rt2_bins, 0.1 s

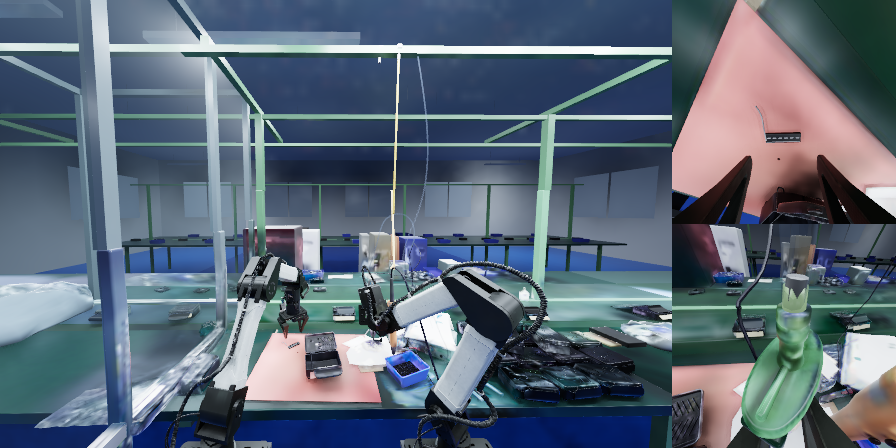R 341 -142 182, 94 -12 -32, -11 -99 5, 24. L 408 176 61, 2 1 -100, 61 -79 0, 66. Camera -417 4 562, 100 -1 -6, -1 -100 0

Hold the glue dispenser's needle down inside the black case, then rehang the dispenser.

0 129 126 126 128 129 126 255 127 128 127 128 128 128 75
